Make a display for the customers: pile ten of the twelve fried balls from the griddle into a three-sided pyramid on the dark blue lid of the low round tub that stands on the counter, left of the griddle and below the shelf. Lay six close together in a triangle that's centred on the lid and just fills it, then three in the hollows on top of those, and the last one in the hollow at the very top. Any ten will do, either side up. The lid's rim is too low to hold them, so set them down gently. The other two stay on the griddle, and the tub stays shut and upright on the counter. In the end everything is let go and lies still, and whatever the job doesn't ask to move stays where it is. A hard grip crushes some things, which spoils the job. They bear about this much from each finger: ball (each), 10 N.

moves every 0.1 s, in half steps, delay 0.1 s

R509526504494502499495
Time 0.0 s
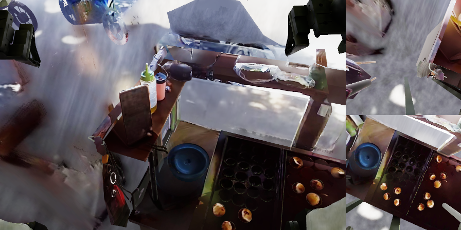C544 R562565355500589545600499503092 L428565349496588547600503504092

R517552508488504497495
R531594515482510498495
R544618522478516497495
R552642522474520496495
R556652523472524496495
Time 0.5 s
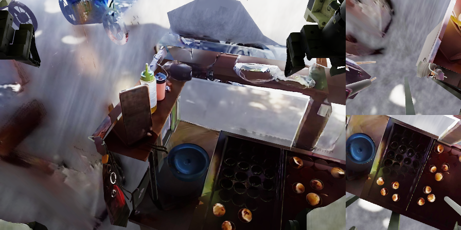C544 R566582358502594535600499498083 L428565349496588547600503504092

R559654519474532496495
R562654518478538497495
R564654516484546497495
R564654514488554497495
R567652511495568495495
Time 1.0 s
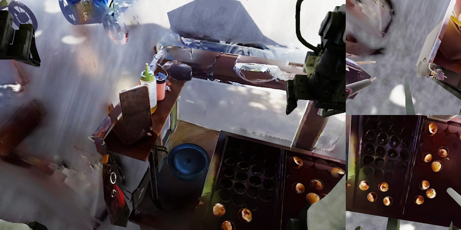C544 R578615364509598520597495478074 L428565349496588547600503504092

R570652509504582493495
R573652504509586488495
R574652498511586486495
R574654488513574487495
R574654482513566487495
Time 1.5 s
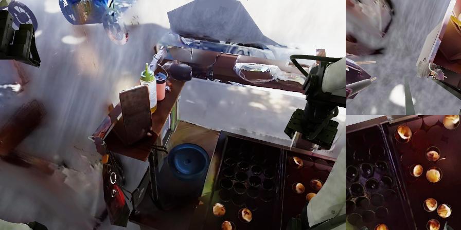C544 R591649369525595520577493436065 L428565349496588547600503504092

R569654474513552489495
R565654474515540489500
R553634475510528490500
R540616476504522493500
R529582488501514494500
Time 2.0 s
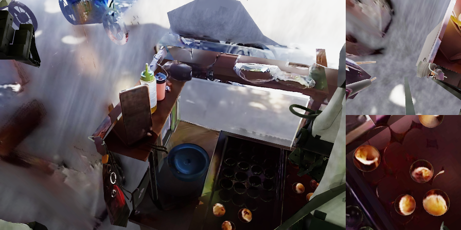C544 R603681366538590522555497417060 L428565349496588547600503504092

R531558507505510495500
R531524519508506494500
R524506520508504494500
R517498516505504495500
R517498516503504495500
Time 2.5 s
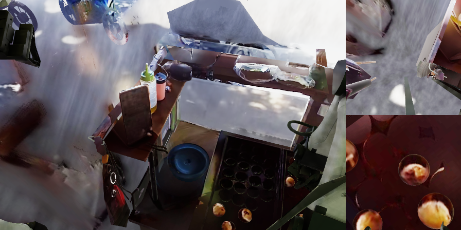C544 R605691364539590520552497415060 L428565349496588547600503504092

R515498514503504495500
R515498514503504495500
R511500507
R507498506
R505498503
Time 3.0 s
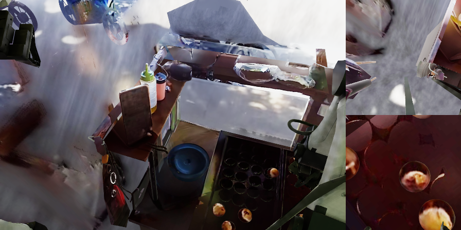C544 R606691365541589521551497414060 L428565349496588547600503504092

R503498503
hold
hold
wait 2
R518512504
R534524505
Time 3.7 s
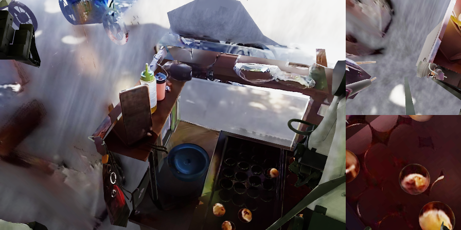C544 R607691366542588521550497414060 L428565349496588547600503504092

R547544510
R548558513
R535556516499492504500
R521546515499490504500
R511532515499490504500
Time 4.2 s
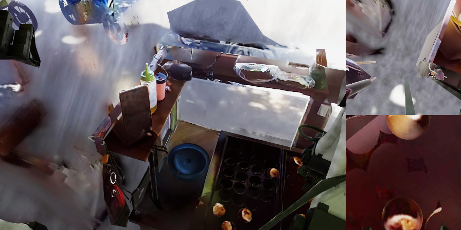C544 R617700368543588520547497412060 L428565349496588547600503504092

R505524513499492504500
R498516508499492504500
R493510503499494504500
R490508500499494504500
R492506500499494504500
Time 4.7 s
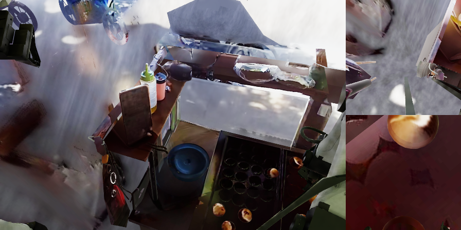C544 R620704369543588521548497412060 L428565349496588547600503504092

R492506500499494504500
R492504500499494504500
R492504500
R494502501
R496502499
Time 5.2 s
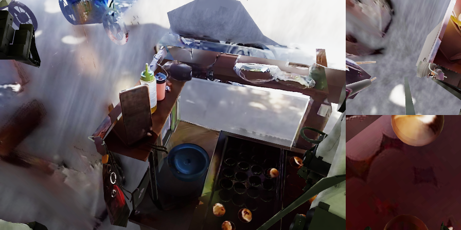C544 R619704370542588522550498413060 L428565349496588547600503504092

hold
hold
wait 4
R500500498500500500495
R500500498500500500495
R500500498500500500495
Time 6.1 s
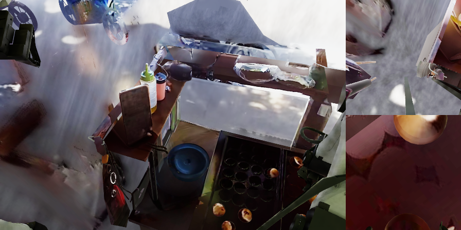C544 R619704370541588522551498414056 L428565349496588547600503504092

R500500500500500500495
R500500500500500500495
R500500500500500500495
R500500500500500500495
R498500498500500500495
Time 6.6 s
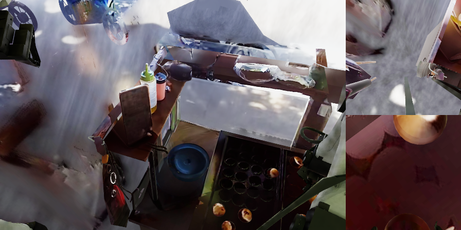C544 R619704370541588522551498414047 L428565349496588547600503504092

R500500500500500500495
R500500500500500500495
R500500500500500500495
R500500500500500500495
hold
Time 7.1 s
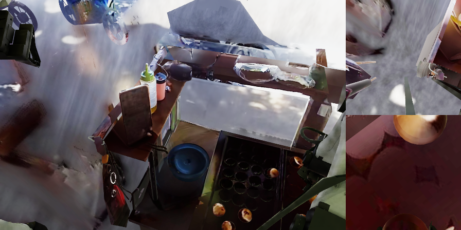C544 R619704370541588522551498414038 L428565349496588547600503504092

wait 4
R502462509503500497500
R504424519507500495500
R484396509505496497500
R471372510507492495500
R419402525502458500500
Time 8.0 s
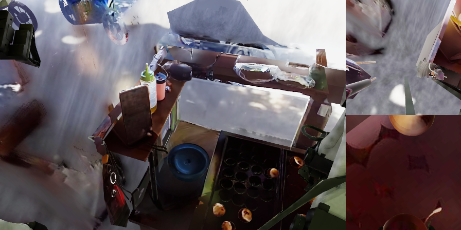C544 R616698367540589520551497414036 L428565349496588547600503504092

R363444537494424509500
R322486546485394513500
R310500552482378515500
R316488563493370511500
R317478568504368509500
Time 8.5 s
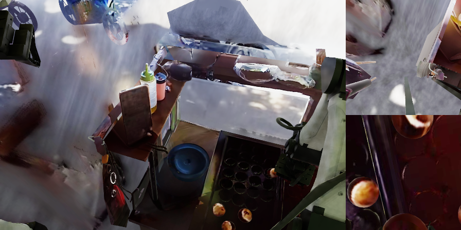C544 R589693370519595526588496452036 L428565349496588547600503504092

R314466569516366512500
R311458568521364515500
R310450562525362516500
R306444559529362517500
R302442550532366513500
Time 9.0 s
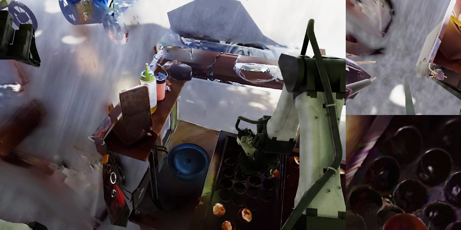C544 R554692377484595528594506534036 L428565349496588547600503504092

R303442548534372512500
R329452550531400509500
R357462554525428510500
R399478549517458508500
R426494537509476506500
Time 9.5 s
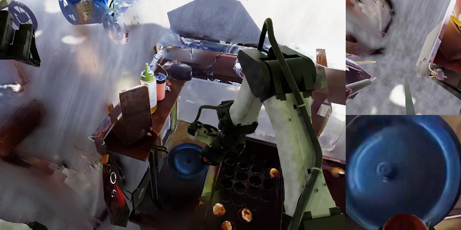C544 R522686386462590522551501586036 L428565349496588547600503504092

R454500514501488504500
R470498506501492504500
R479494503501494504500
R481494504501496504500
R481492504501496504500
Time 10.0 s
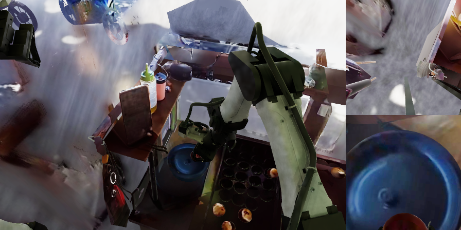C544 R516687389460589521546500589036 L428565349496588547600503504092

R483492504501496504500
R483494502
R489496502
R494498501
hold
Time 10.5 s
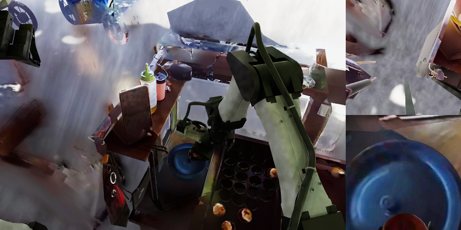C544 R514686390458588521544500590036 L428565349496588547600503504092

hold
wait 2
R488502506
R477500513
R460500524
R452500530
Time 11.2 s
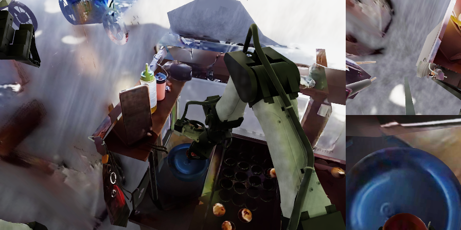C544 R511686391457588520543500590036 L428565349496588547600503504092

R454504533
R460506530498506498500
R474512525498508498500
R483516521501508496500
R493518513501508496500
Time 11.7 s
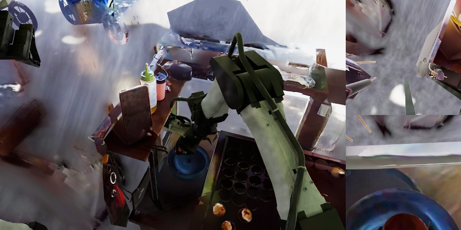C544 R501687397456588519541501591036 L428565349496588547600503504092

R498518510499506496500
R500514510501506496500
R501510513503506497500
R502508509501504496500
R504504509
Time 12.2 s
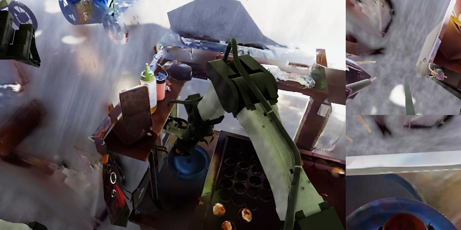C544 R499690397457588519542501591036 L428565349496588547600503504092

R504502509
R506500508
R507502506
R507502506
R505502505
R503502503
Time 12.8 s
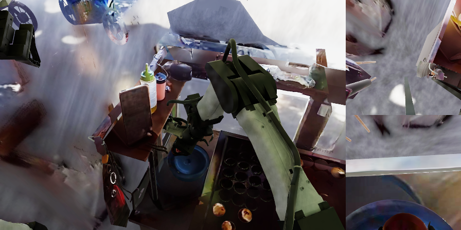C544 R499690398457588520543500590036 L428565349496588547600503504092

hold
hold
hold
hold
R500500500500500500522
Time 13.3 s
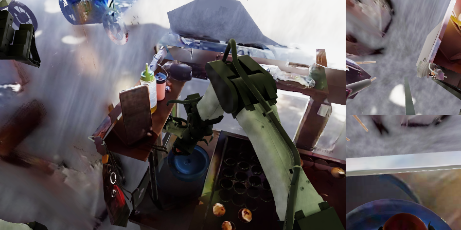C544 R500690398458589520544500590036 L428565349496588547600503504092

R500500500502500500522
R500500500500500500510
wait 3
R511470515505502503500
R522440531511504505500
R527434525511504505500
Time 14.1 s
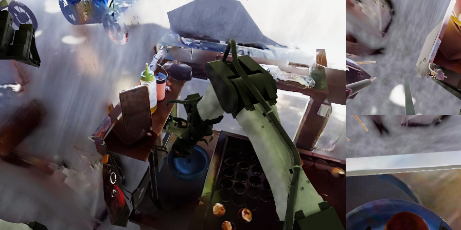C544 R500690398458589520544500590057 L428565349496588547600503504092

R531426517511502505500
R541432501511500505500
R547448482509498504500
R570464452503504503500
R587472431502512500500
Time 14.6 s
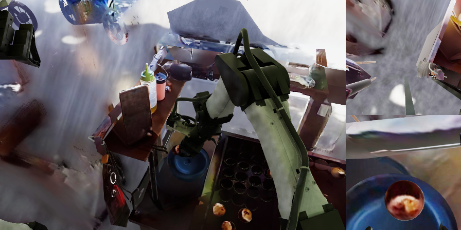C544 R508686394459589522546499589057 L428565349496588547600503504092

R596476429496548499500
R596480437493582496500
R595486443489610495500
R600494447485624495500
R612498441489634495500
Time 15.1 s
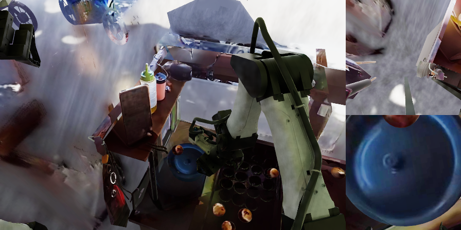C544 R525687377472591530576501565057 L428565349496588547600503504092

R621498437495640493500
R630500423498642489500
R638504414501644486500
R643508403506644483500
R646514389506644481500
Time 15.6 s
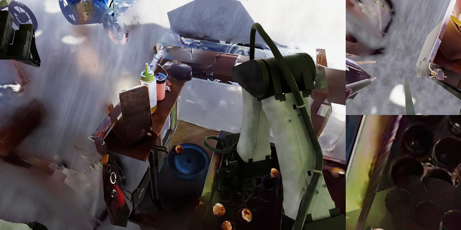C544 R544690360506594534599497489057 L428565349496588547600503504092

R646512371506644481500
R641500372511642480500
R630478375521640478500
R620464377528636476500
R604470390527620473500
